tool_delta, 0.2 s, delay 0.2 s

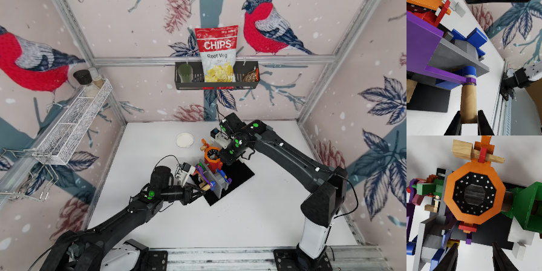R 90 616 403, -25 94 24, 70 0 71, 41. L -14 671 273, 91 37 19, 41 -69 -60, 17. Camera 798, -1 76 65, 100 1 0

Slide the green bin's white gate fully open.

R500500500500500500501 L508484495499498500483
